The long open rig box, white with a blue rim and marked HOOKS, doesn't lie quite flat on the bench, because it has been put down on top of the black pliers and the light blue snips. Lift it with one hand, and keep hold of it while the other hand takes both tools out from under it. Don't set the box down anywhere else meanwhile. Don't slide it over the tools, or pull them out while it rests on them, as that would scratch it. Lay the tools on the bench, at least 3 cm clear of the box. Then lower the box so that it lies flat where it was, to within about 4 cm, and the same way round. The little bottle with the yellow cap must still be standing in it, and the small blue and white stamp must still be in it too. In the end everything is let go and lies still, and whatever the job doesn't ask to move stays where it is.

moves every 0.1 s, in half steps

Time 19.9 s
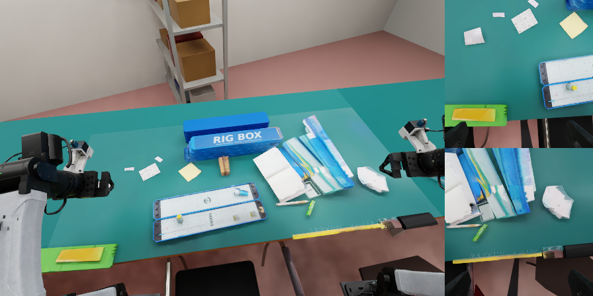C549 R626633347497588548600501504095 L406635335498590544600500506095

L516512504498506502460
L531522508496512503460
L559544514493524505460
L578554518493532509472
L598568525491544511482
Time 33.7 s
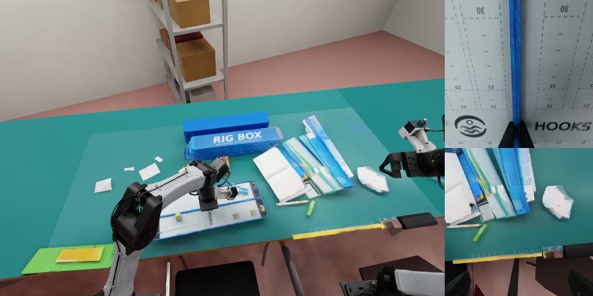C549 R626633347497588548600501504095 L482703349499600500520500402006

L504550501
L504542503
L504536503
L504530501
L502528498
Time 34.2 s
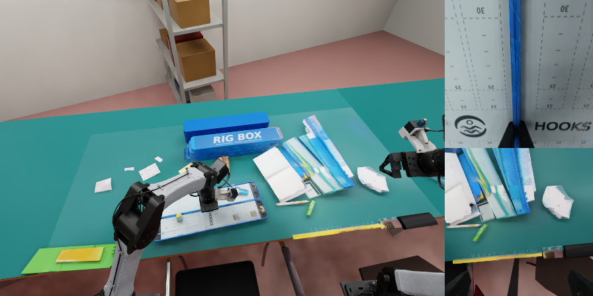C549 R626633347497588548600501504095 L483706349499600500520500402006

L502528498
L500528498
L502526498
L502526498
L502526498
L502526498
L502526498
L500524498
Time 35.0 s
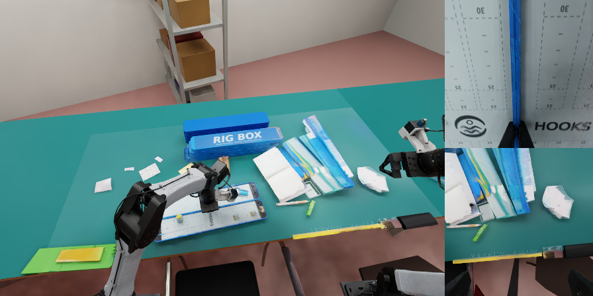C549 R626633347497588548600501504095 L483708349499600500521500402006

L500516498
L500510498
L500510498
L499510496
L501510496
L501510496
L499510496
L501510496
L501510496
L501510496
L501510496
L501510496
L499510496
L499510496498500502522
L499510496498500502522
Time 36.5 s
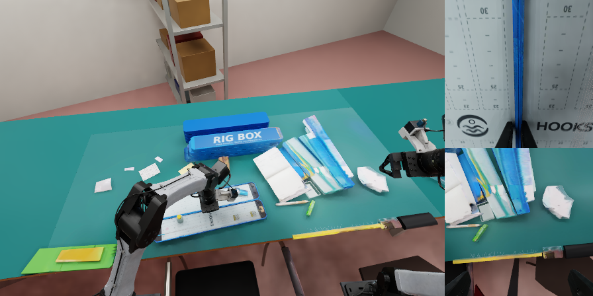C549 R626633347497588548600501504095 L482708351498600502522503402018

L499510494496500501517
L502510482492500499500
L502510482490500499500
L502510482490500499500
R480508501500494500460 L502490482490500499500
R460518501500490500460 L502470482490500499500
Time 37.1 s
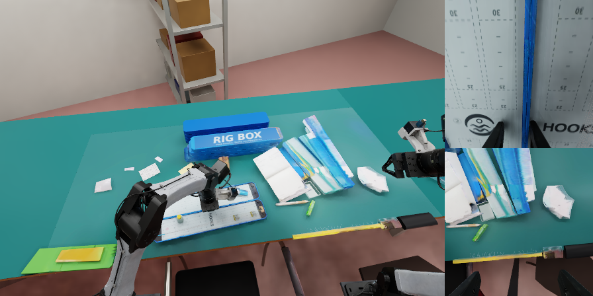C549 R625634347496588547600501506065 L482708351497600503522503403026

R425532502502480502460 L498428482492496499500
R403534503506474503473 L496390487497492496500
R378540508511466506482 L462362485501480492500
R363544512513462506495 L428342479504470486500
R353550517515458508500 L383354471506460483500
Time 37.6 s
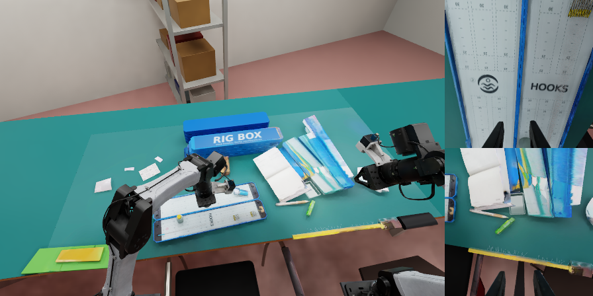C549 R601646345482589542595504532029 L478690349501600503530503405026

R350548523515454508500 L347382466506452483500
R347546526517452510500 L334418460502450484500
R343548530517448512500 L343432463504452484500
R339554531517444512500 L365438468504460484500
R333554527514440514500 L381440470506468485500
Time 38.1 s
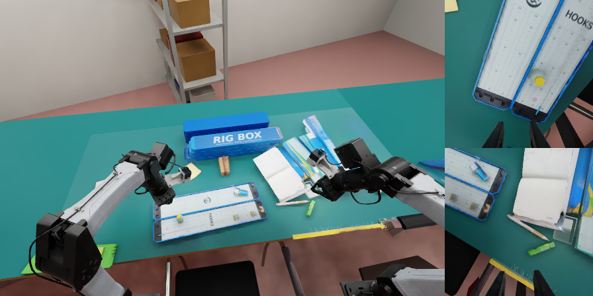C549 R571661347465587535577505563029 L445675345507599509561503421026

R329550524516434516500 L411450474506480487500
R326548522516430518500 L431460473504488488500
R324550517516430518500 L465474477501498492500
R321548515514428518500 L486482482501504494500
R316536516516428520500 L500486486501506494500
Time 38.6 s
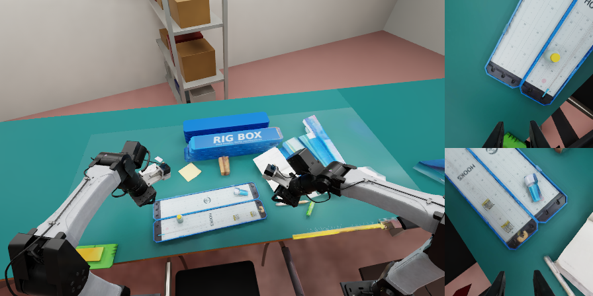C549 R539678349450585518544508589028 L434670342509599511569501428026

R314526516517428522500 L502486488501506494500
R319530511517430522500 L500486488503504496500
R322538505514430520500 L499486490
R329550500510434517500 L499486490
R333558496508436515500 L499486490
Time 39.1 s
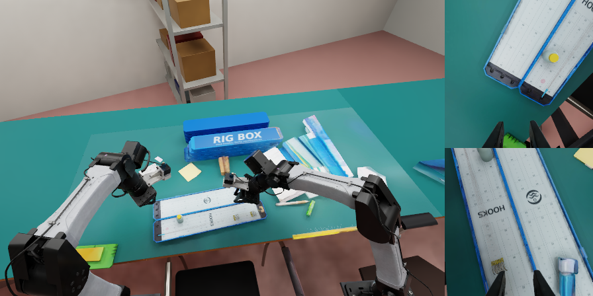C549 R504690353438579501505503600028 L435671342510599510569501427026

R359564486504444513500 L499486490
R380570478501448508500 L499486490
R419564473497464504500 L499486490
R445556475498476502500 L499486490
R477536473494486499500 L499486490
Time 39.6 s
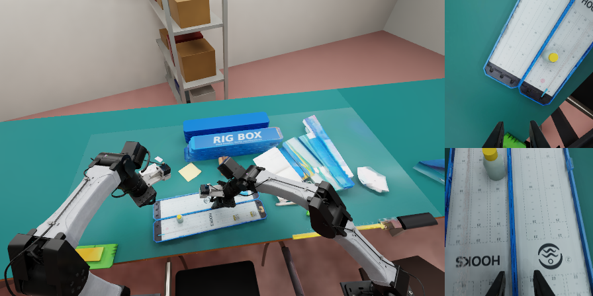C549 R484703353437577489482500598028 L435670342510599511568501427026

R486514480496490501500 L499486492
R492500487496492501500 L499490494
R491496489497494504500 L498496498
R493498489496494501500
R496504487496494501500
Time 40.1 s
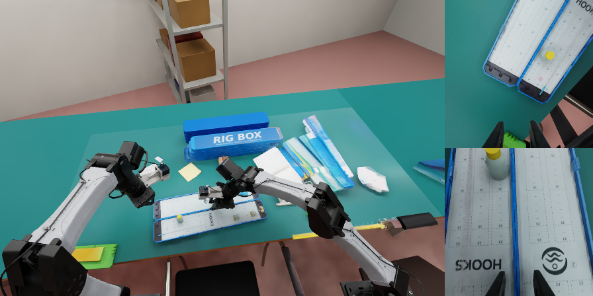C549 R483704352437577488481500598028 L435669341511599511567501426026

R494504487496494501500
R494504487496494501500
R494504487496494501500
R494504487496494501500
R494504487496494501500
R494504487496494501500
R496504487496496501500
R497506490
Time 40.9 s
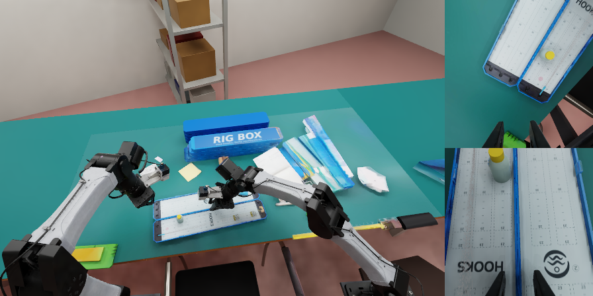C549 R483704351436576486480500598028 L434669341511599511567501426026

R499504492
R501504494
R501506496
R501506496
R501506496
R501506496
R501506496
R501506496
R501506496
R501506496
R502506498
R502506498
R502506500
R502506500
R498508502
R492510501500498500500
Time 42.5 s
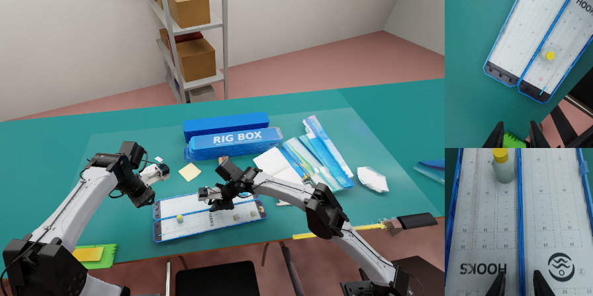C549 R482705350436576485479501598028 L434669341511599511567501426026

R490506503
R492504503
R494500501502496502500
R496496503
R496500503
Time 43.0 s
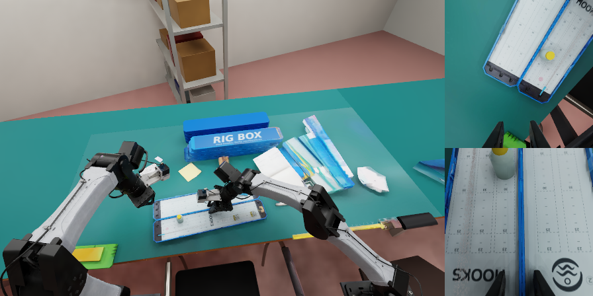C549 R481708350437576484477502597028 L434669341511599511567501426026

R497502504
R497502504
R497506504
R497510504
R497512504
R499518504
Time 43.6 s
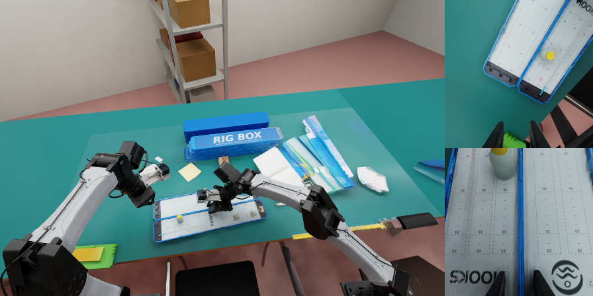C549 R481708350436575484477501597028 L434669341511599511567501426026

R500522502
R502524502
R504528503
R500500500500500500500
hold
